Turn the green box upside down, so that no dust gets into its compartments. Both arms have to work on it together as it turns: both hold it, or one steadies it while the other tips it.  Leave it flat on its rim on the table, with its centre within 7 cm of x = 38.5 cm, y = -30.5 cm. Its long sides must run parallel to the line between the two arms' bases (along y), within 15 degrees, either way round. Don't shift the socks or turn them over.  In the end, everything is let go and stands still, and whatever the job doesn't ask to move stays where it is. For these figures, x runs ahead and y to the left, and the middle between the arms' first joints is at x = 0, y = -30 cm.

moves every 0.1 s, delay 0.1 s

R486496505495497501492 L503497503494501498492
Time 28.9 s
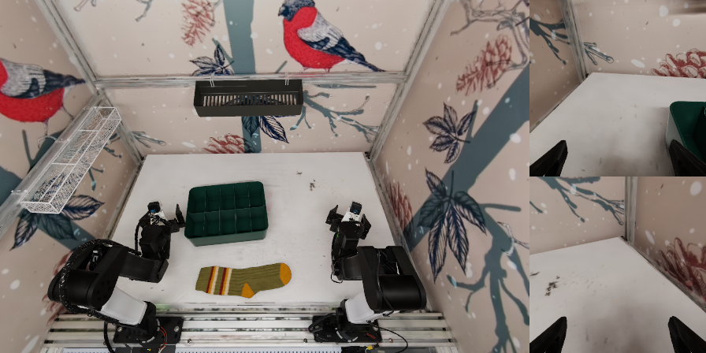C550 R575696372537519591592502462094 L400689374479511597598502521093

R473491509489495502492 L505494506489501497492
R467485512488494503495 L507489508487502496495
R467482514486495503491 L508491510484502495491
R468495510481497503491 L508504507478502495491
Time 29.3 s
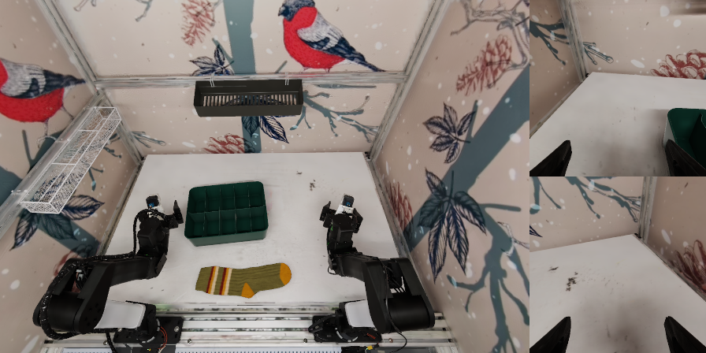C550 R564690377528525593596502471083 L401683377480517596598500520082

R471504506479497502495 L508512505477502495495
R470502504479497502491 L509510503477502495491
R469500504479497502491 L510508503477502494492
R472499505481497502495 L510504502480502495500
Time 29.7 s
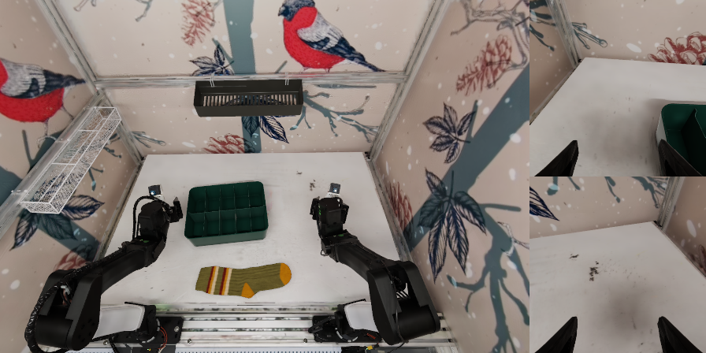C550 R553688381520543588598500478071 L403684380483538591598501518069

R469501506481497502491 L510502503481502494491
R468506505479496502491 L511505502479502494491
R469506504480496502495 L510507502480502494495
R466503505481495502491 L510507502479502494492
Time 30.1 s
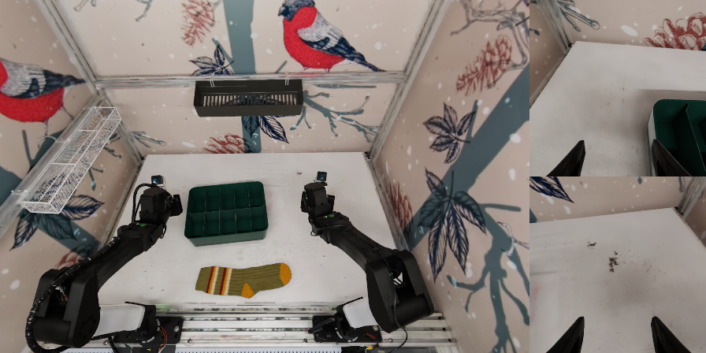C550 R541687385514558581599499484062 L406682383487553584599499516061

R465504504480494503491 L510509501478502494492
R467504503481494503494 L509508501481502495495
R465505503481494503491 L509508501480502495491
R463506502480494503491 L509509499479502494491
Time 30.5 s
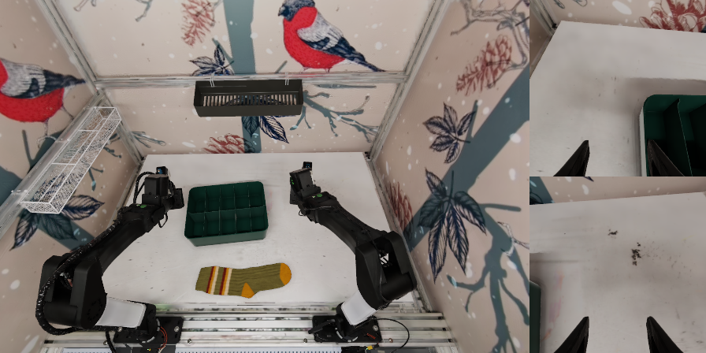C550 R531687389507570571600500491050 L409683386492567574599497513049

R466506502481494502495 L508507500481501495495
R465507502480494502500 L508508500481501494500
R465508501479493502500 L507510498479501494500
R467508500481494502500 L506509499481500495500
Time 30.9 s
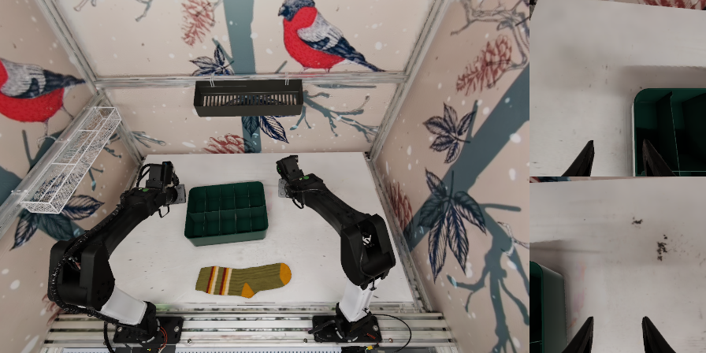C550 R518687394500581559600502498045 L412684389497579561599495511044

R465510498480493502500 L505511498480500495500
R467512495480493502500 L505512496480500495500
R469510497480494502500 L505511497480500495500
R480509493484496501500 L503509494485500496500
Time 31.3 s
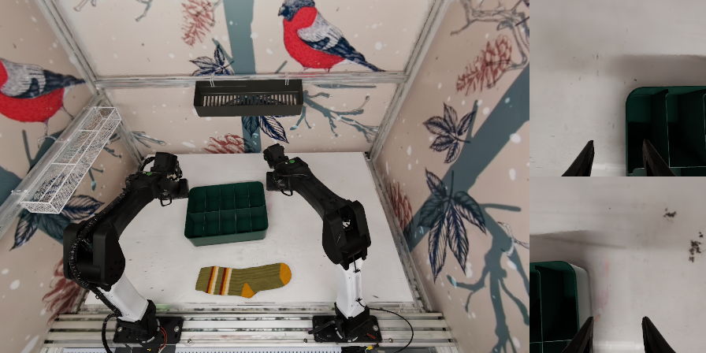C550 R507689398492588546600506505045 L414686392502588548599493510044

R485509490486497500500 L502508492486500497500
R488509489487497499500 L501507491488499497500
R486507493488497500500 L501505496489499497500
R486507494489497500500 L500506496490499498500
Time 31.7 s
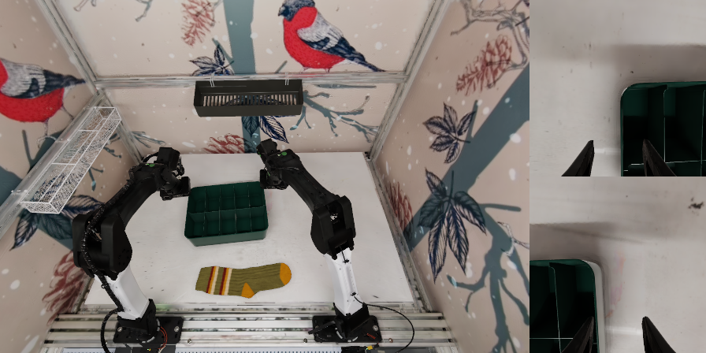C550 R501690399490592538599508508045 L416688392504592539599491510044

R490508491489497499500 L500506495490499498500
R492507490490498499500 L500505495491499498500
R493506491491498499500 L499504495492499499500
R493506491492498499500 L499504496492499499500
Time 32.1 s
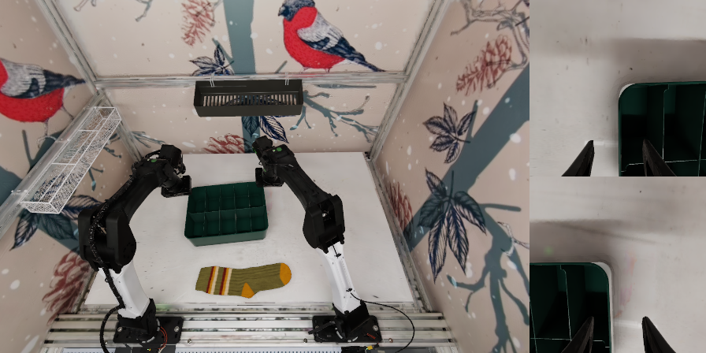C550 R498691400488594532599510509045 L416689393505594534599491510044

R493506492492498499500 L499504496492499499500
R495506491492498499500 L499504496493499499500
R497505490493498498500 L498504494494499499500
R501505489494499498500 L497503493495499499500
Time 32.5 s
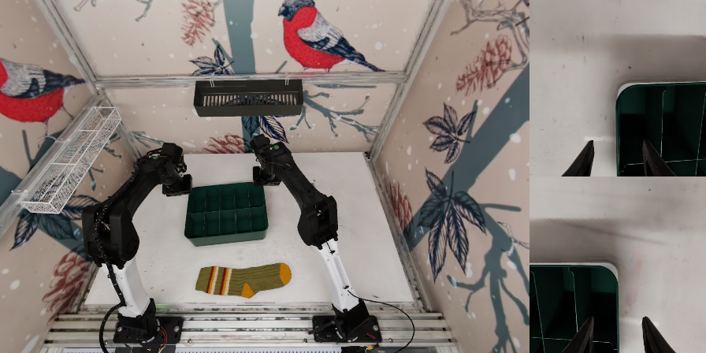C550 R495692401486595529599511510045 L417690393506595530599490510044

R502504489495499498500 L497502495496499500500
R501503491496499498500 L497502496497499500500
R501503491496499498500 L498502497
R501503493497499498500 L499502497
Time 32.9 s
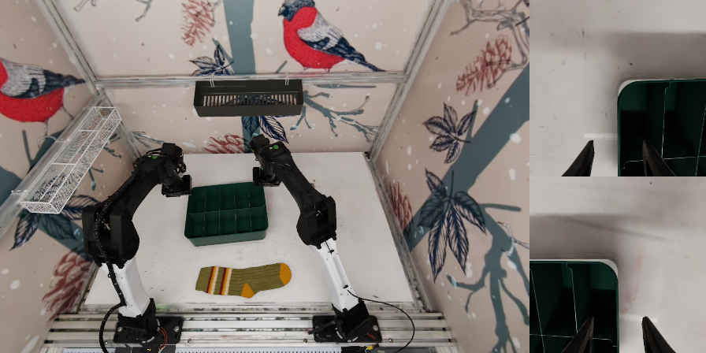C550 R496692399487596526599510510045 L416690393506596528599490511044

R500502496 L499501498
R500502499
hold
hold
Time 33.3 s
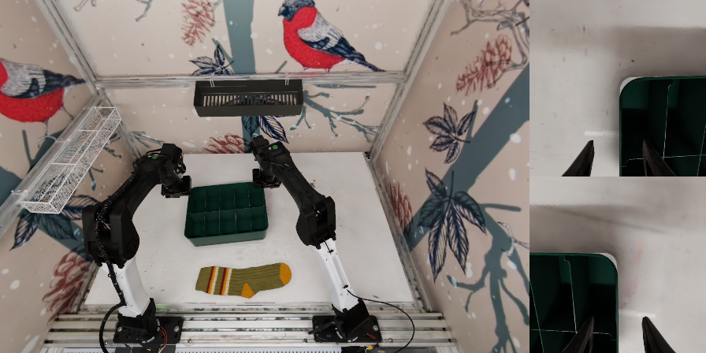C550 R496693398488596524599509511045 L416690392506596527599491511044

hold
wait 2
R498513500497500500493 L503512501496500499494
R495526499493499500493 L506525500492500499494
R495538499492499499494 L506535499491500499495
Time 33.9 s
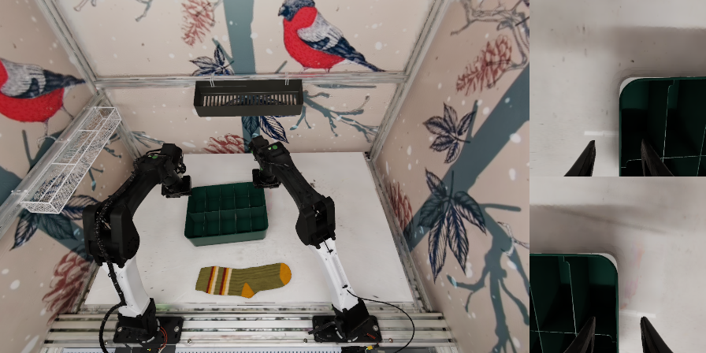C550 R495695398488597523599509511039 L416692393506596526599490512039

R497543497492499499500 L505540496492500499500
R500537496495500500500 L505533496496501500500
R499530499 L504530497
R498514502 L504521499
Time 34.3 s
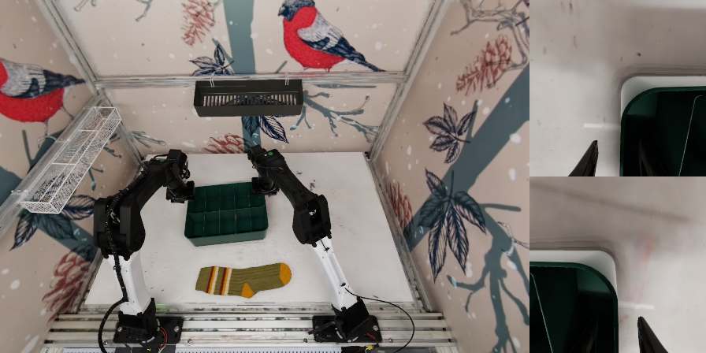C550 R495711396492599512599507510037 L417703392507598518599491513037

R497495507505500503500 L503514500
R497485508505500504500 L503508500
R498484505504500503500 L502506498
R499484504504500503464 L501505497499500500463
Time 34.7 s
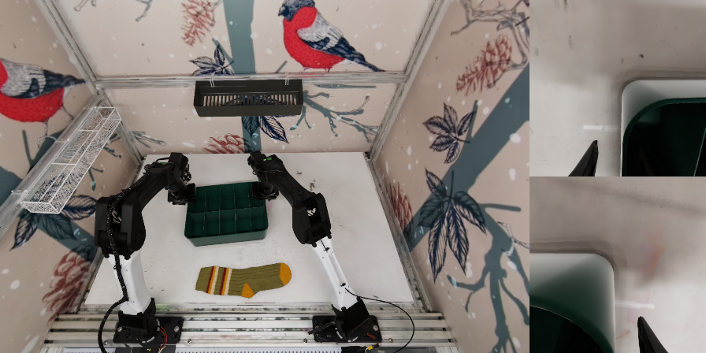C550 R495714396491599513599508511037 L417706393507598519599491513037

R499484504504500502464 L501503498499500500463
R500485503503500502485 L501501499500500500485
R503486503503501501500 L498501498
R502486503503501501500 L498501498
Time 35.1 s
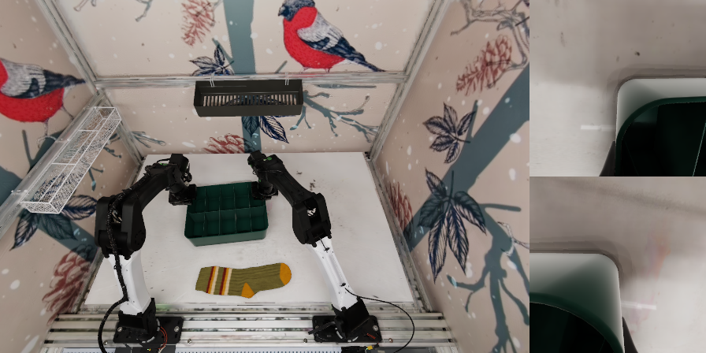C550 R494713397489599513599510511003 L418706392509598519599489513003

R501486502503501500500 L498501498
R500487502503501500498 L497501498
R500490502 L496501498
R499491502 L496501497499500503498
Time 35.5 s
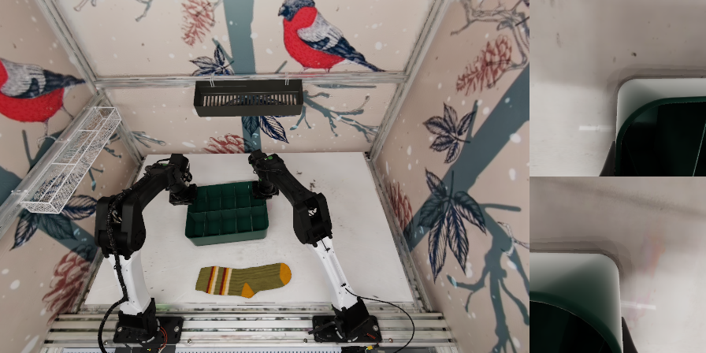C550 R495712397489598514599509511003 L419706393511597520598487512003

R499493502 L495501497499499503498
R498482507507500502499 L494489499503499504498
R496470511512501503499 L494478500506499505498
R498454513520501504499 L497462503514499506498
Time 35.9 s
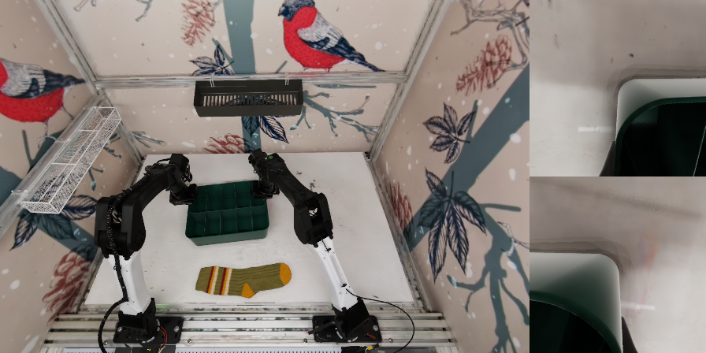C550 R496709397491598516599508511003 L420705393511597522598486511003

R499443514526501506499 L498450504520498507498
R500442512529501507499 L499447502523498507498
R500444513531501507499 L499448504525498508498
R498452514531500507499 L498455506525497508498
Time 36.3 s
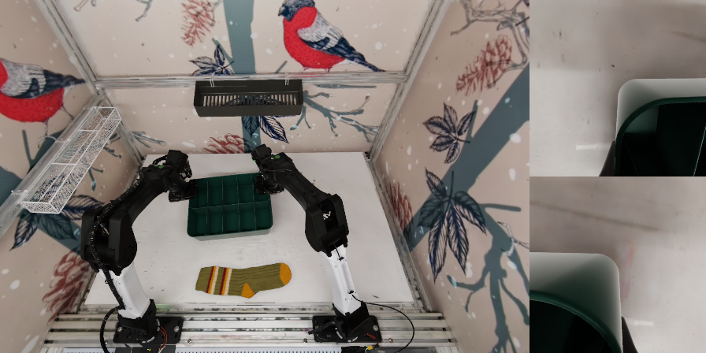C550 R501693395491592537599506511003 L424689392512590542599484506003

R497457514530500507499 L498460506525497508498
R497460514530500507499 L497463507526496508498
R496458514532500507499 L497461507527496507498
R497457514533500507499 L497460508529496507498
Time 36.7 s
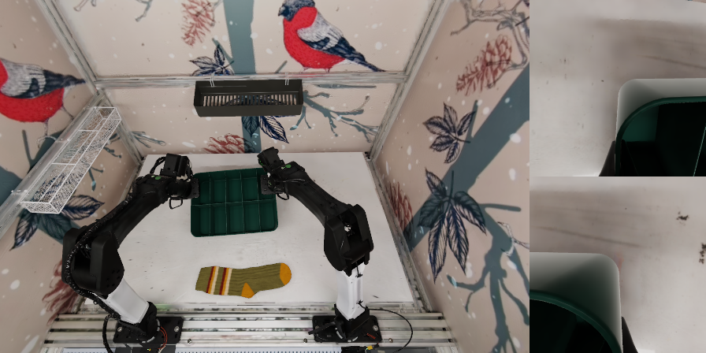C550 R505684392490582557599505511003 L429680389511579561599485502003

R497455515534500507499 L497458509530496507498
R496455515535499507499 L497459510531495507498
R497456514535499507499 L497458510531495507498
R497457512535499507499 L497459509532495506498
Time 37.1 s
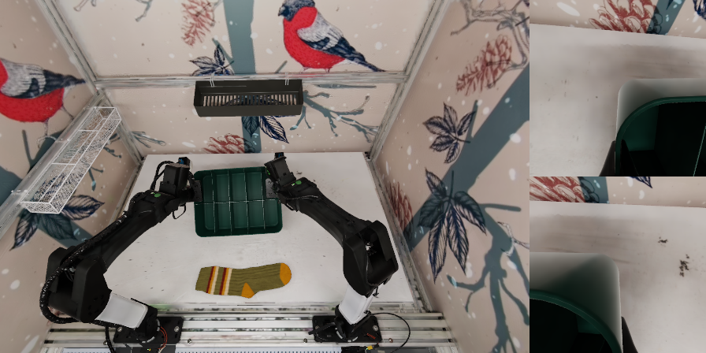C550 R509677390490566575599503511003 L433673387511562578599486497003

R496457511536499507499 L496459508533495506498
R496457510537499508499 L496459507534495505498
R496457508538499508499 L496457507534495505498
R497457506538499508499 L497457506535494504498
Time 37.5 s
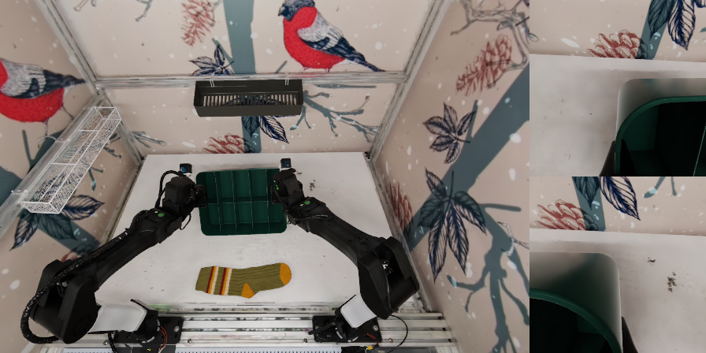C550 R513673387490546588599501510003 L437670384512542590599487493003

R498456505539499508499 L497456504536494504498
R498458502540499508499 L497458502537494503498
R499460499540499509499 L496458500537494502498
R500463497539499509499 L497462499536495502498
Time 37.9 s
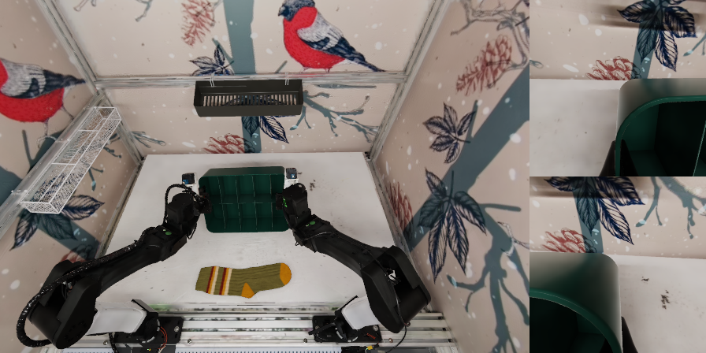C550 R516672385490523597599499510003 L440669381512518598599490490003

R503466495538499509499 L499465498536495501498
R501475495535499508499 L497474498532495501498
R500487495532498508499 L495483497529495501498
R497495498525498509499 L493489499522495502498
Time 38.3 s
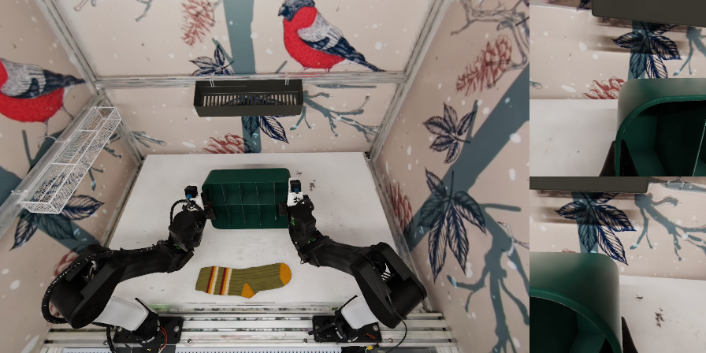C550 R519673383491502600599496509003 L443672379513497599599491487003

R496496499519498508499 L493490501516495503498
R496493500516498508499 L493487502513495503498
R496493500514498507499 L494487503511496503498
R496493500512498507499 L495487504509496503498
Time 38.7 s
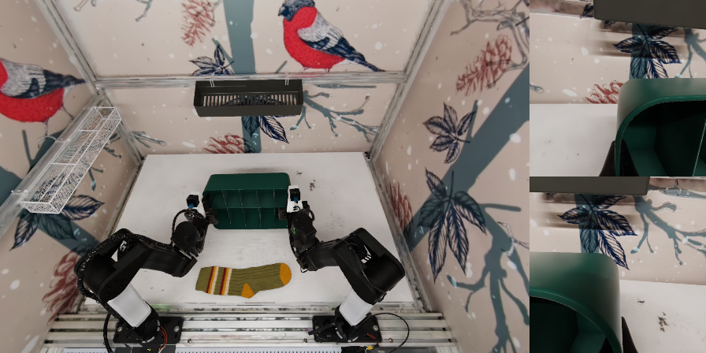C550 R519677383490495599599495510003 L442676378512490599599492487003

R497496500509498506499 L495490504506496504498
R497496500508498506499 L496490504505497504498
R497499500507498506499 L496494505504497504498
R496502500507498505499 L496497505503497505498
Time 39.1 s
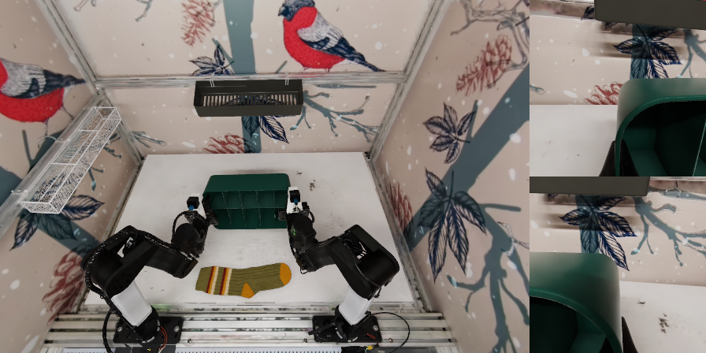C550 R519678383490494599599495510003 L442677378511489599599492488003

R496505500506498505499 L496499505503497505498
R496505501505498504499 L496500505502497505498
R497506500505498504499 L496501505502497505498
R497506500504498504499 L497501505501497505498
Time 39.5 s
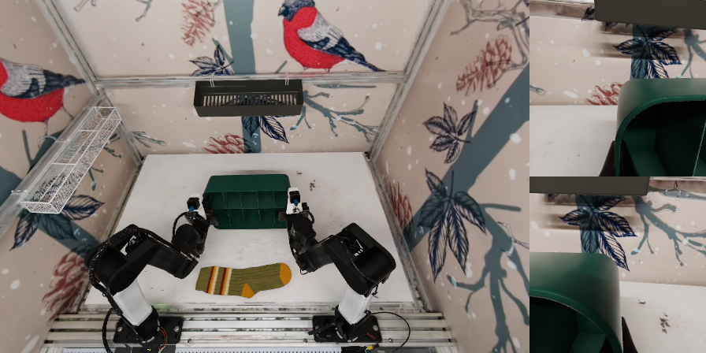C550 R519678383490493599599496510003 L442677378511488599599493488003

R497506500504498504499 L497501505501497505498
R497506500504498504499 L497502505500497505498
R497506500504498504499 L496502506500497505498
R497506500504498504499 L496502506500497505498
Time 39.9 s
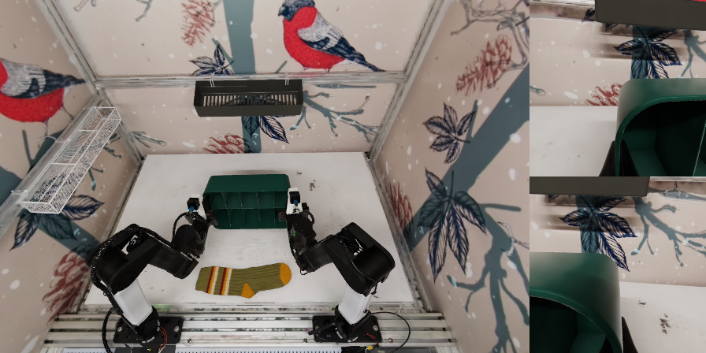C550 R519678383490492599599496510003 L442677378511487599599493488003

R497506501503498504499 L497502505500497505498
R497504500503498503499 L497502505500498504498
R497502500503499502499 L497502505499498503498
R498500499503499501499 L497502505499498503498
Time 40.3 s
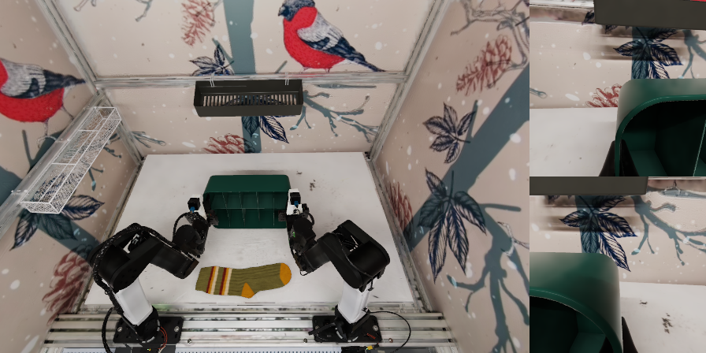C550 R519680383490491599600498510003 L442677378511486598599496489003

R498498499 L497503504
R498497499 L497503504
R498497499 L497503503
R498497499 L497503503
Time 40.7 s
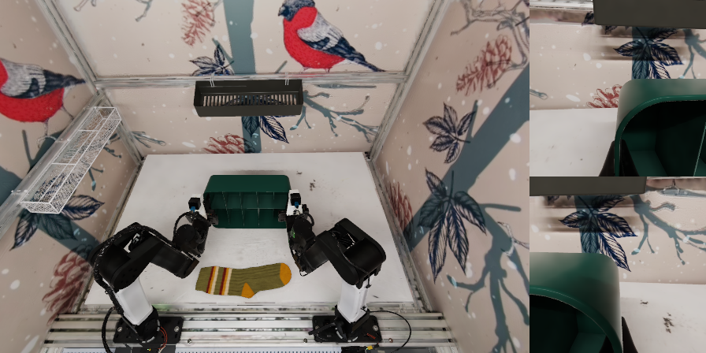C550 R519681384490490599600499510003 L442677379510486598599496489003

R498496499 L497503502
R498496498 L498503502
R498496498 L498503502
R498496499 L498503501
R498496499 L498503501
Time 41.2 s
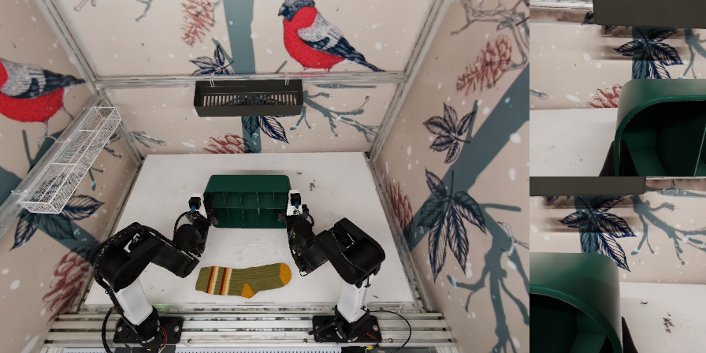C550 R519681384491490599600499509003 L442677379510486599599496489003

R498496499 L498503501
R498496499 L498503501
R498496499 L498503501
R498496499 L498503501
R498496499 L498503501
R498496499501499500540 L498502501499499501540
R498496499501499500540 L498503501499499501540
R501498500500501502527 L503498498501502498526
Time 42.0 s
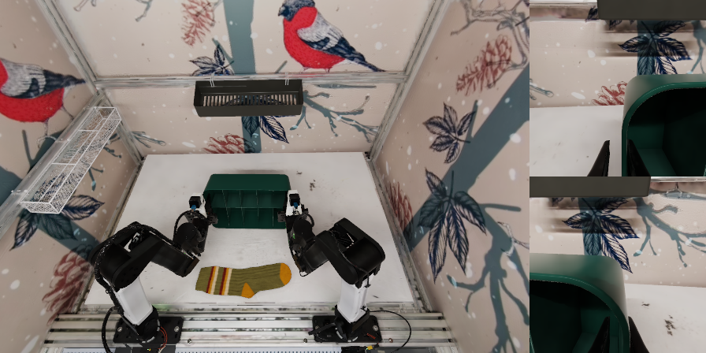C550 R516679383485487598599496514041 L438681381502493600600503498041

R509502503498504503500 L516483494506509494500
R510504503497505503500 L517479494508509493500
R509505503497505502500 L515480494508508493500
R507506502497504502500 L513480495507508493500
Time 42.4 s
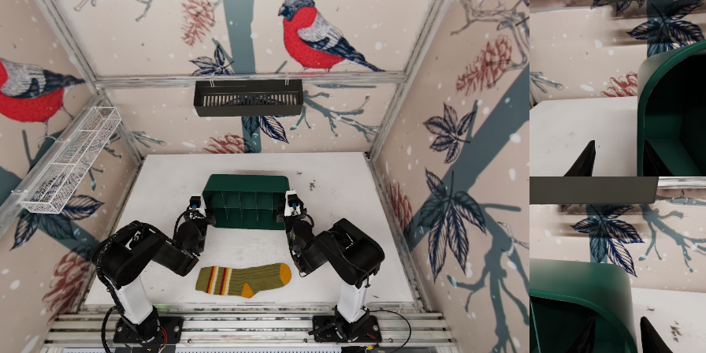C550 R516678382486486598599498514042 L438682381503494600600503497042

R505514494490502499500 L510491489500507496500
R503523486484499496500 L506503484491507499500
R500526473477495492500 L505510475484508502500
R497532464471491489500 L506518469477511505500
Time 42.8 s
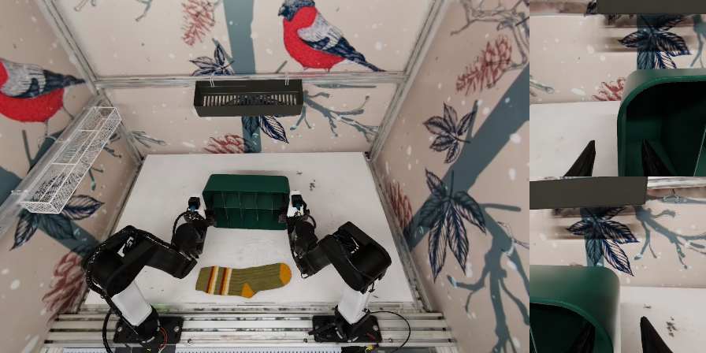C550 R518676379487488599599502513042 L440677376510494599599499490042

R494537472474492489500 L504523477480508506500
R493540473474488488500 L506524478480512507500
R489546472472484486500 L507527477479515507500
R490539471474477486500 L506519476481521506500
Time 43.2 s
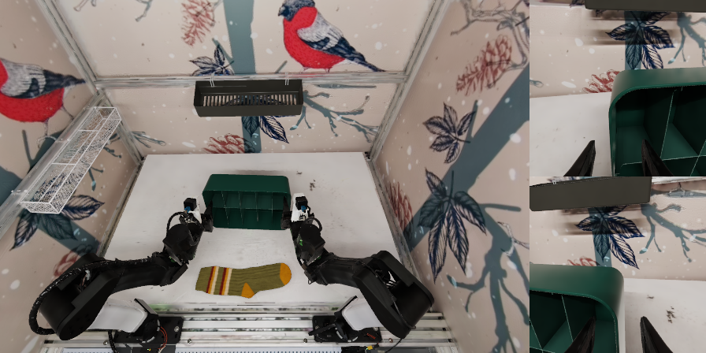C550 R518674370479500598598503521042 L442676369522507597598499478042

R491526473479473489500 L505507478485525504500
R498529481482470488512 L497509485488527505512
R503533485483469487512 L494512489491529506512
R506532488487469487517 L491509493495530506517
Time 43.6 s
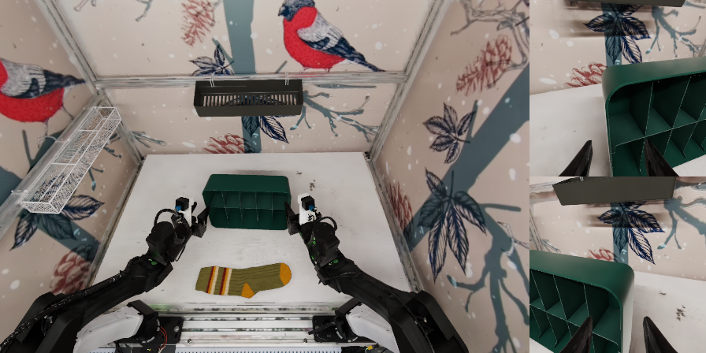C550 R521669366460505592592501540053 L438673366541514590591496460053

R505527489490468488511 L490502495500530506511
R504525492493468488518 L492500498502530506518
R503522495495469489513 L493497502505530506512
R502522500492470491525 L494501506501529506524
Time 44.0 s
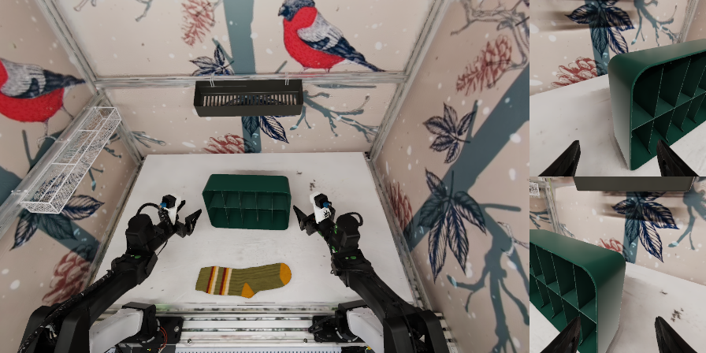C550 R529672367444510582582493557076 L430674368558517580581499442076

R502522502489471492518 L494504507498528506518
R501520502485472493510 L496503507495527506510
R500521501482473494500 L496506506492526506500
R497523498480473494500 L499509503490525505500
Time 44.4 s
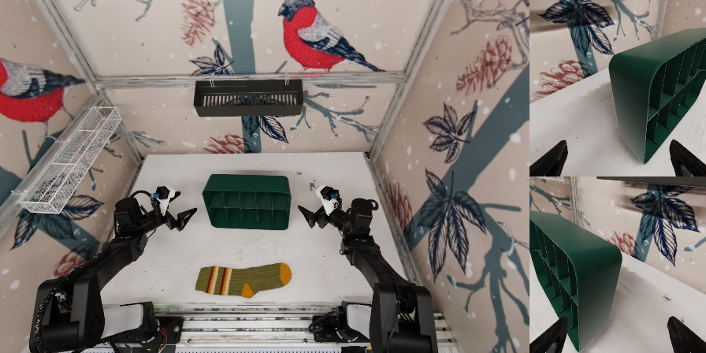C550 R534672373430517569568487572093 L426673375573522565566503425093

R495526495478474495500 L501512500488524505500
R491527490477475496500 L506513496487524504500
R488525485477476497500 L508511493487523504500
R486523481476477498500 L510511491487523504500
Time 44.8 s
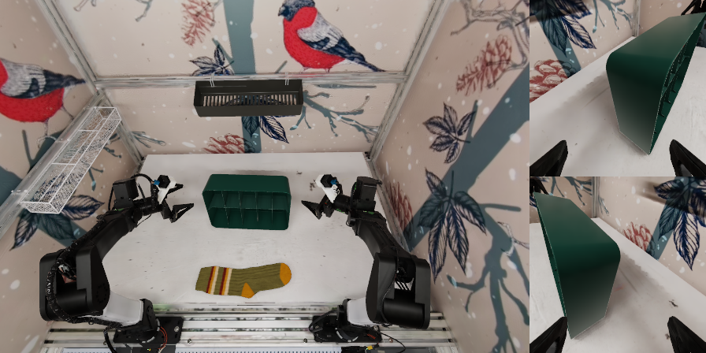C550 R535673379420530553551486585093 L426673381582532547549502413093

R485520479476477498500 L512510488486523503500
R482518478475476499500 L515510487485523503500
R480516476475476499500 L518509485484523502500
R476513474475477500500 L521507484484522502500
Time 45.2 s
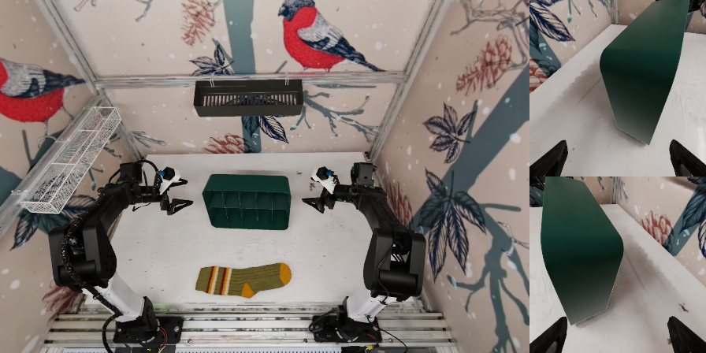C550 R533675383416541536535489593093 L428674385587541528531500405093

R475511472475479501500 L519506485485520501500
R479508472476483502500 L515506485486516501500
R483508473478488502500 L511507486487512501500
R487507475479491503500 L508507488489508501500
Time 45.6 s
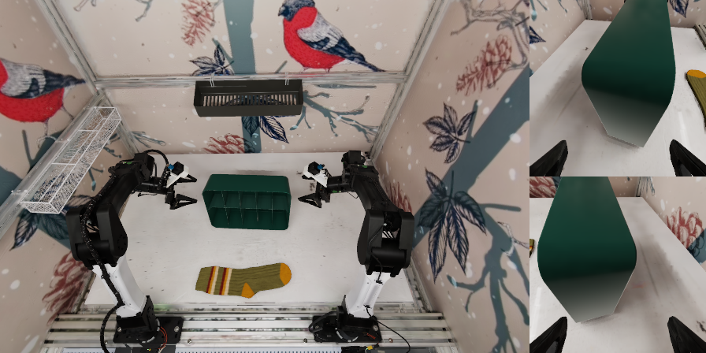C550 R528676384413546520519493598094 L434674386589545511514495401093

R489506478481493503500 L506506491490506500500
R490506482482494503500 L506506494491504500500
R490506483482495503500 L505507497492504500500
R491506481482496503500 L504507496492503500500
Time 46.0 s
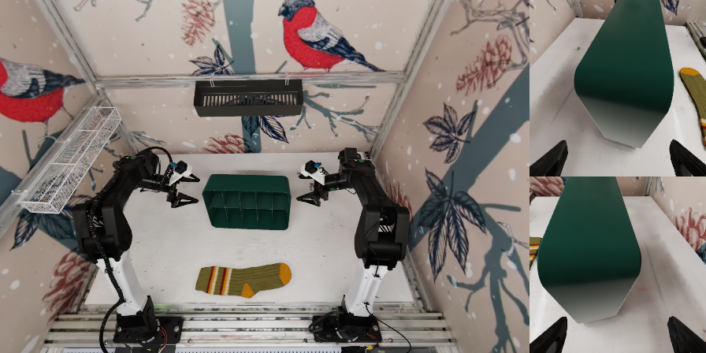C550 R526676385413547515514494599094 L435673386589546507510495401093

R492506480482497503500 L503507495492502500500
R494507478482497503500 L502507492492502500500
R494507479482498503500 L501507492492501500500
R494507479482498503500 L501506492492501499500
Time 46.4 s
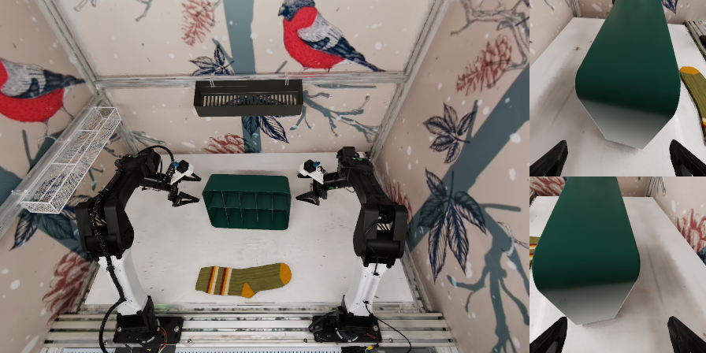C550 R526676386413547515513494599094 L436674387588546506509495401093

R495506479482498503500 L501506492492501499500
R495506479483498503500 L501506493492501499500
R496503479485498502500 L501504494494501499500
R497500480487499502500 L501501495496501500500
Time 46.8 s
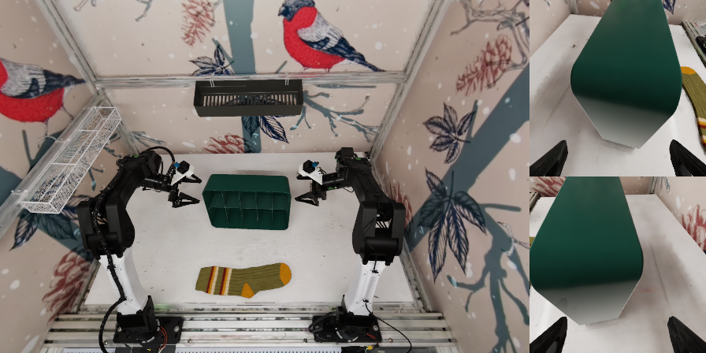C550 R525678384413547511512499599094 L436676386589546503508490401093

R497498483489499502500 L501499497
R498498486490500502500 L500498499
R499498489492500502500
R499499492494500502500
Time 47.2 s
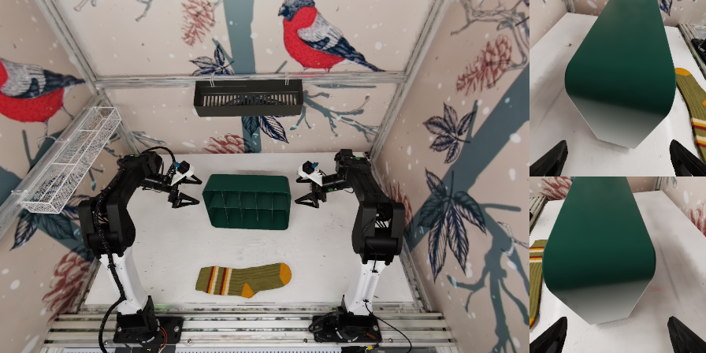C550 R525678381412547507511506599094 L436675385589546501508488401093

R499499495496500502500
R500499498
R500500500
hold
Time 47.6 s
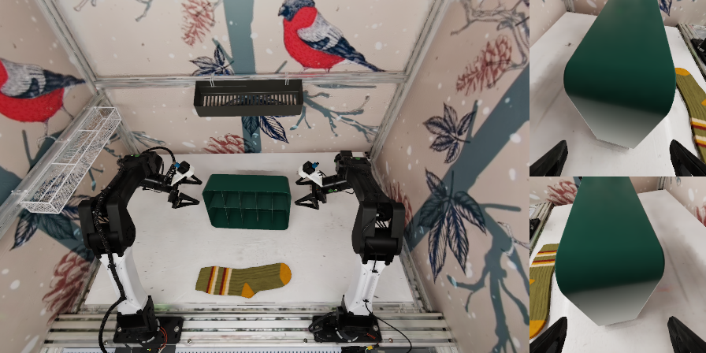C550 R524677380411546505511509599094 L436675385589546501507488401093

hold
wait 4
R498502499 L503501501
R495504498501502499500 L506501501
R492505495 L508502500500501500500
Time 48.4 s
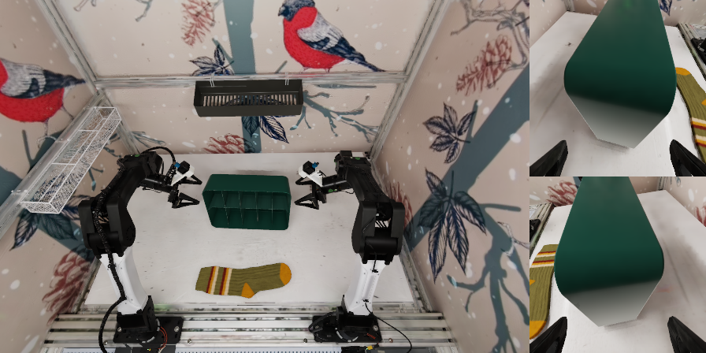C550 R524678381411546506511509599094 L437675385588547501507488401093

R490506492 L510502499500502500500
R488497496 L512502500
R487491500503502499500 L514502503
R489491505503502499500 L512502508
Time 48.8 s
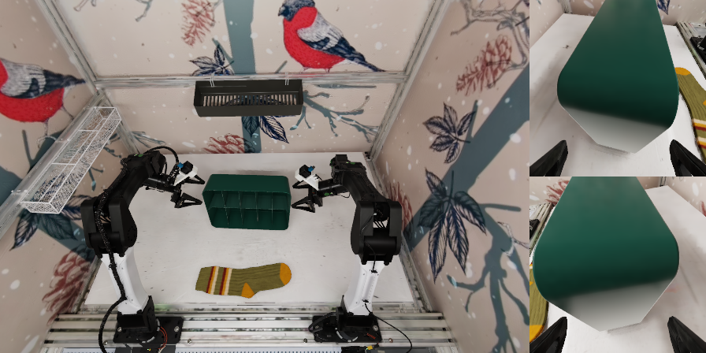C550 R521682380411546505512512599094 L440675385588547499505490401093

R493492507503502499500 L509503511
R493493505502499499500 L508502510498501499500
R491494504502496499500 L509501506498504499500
R491495502502496499500 L509500501498504499500
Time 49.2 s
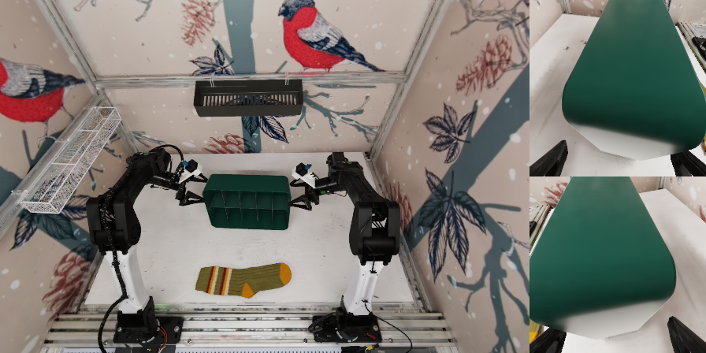C550 R518680382411545506511509599094 L443676389588547498504489401093

R491500499500494499500 L510499496498506499500
R492502495499494499500 L510498493498507499500
R492501496499494500500 L509498494499506499500
R493500493499493500500 L508499492499506499500
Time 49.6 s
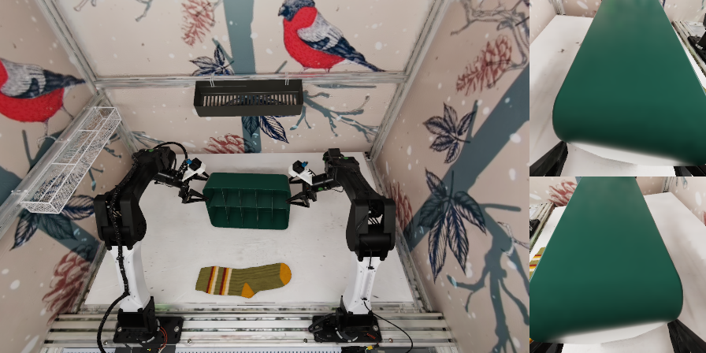C550 R516680383411545501506508599094 L446676389588547493498490401093

R493500491499493500500 L506499490498506499500
R495499492500495500476 L504498491498504499476
R496499491499496500476 L503499491498502499476
R497499493500498500484 L502499492498501499484
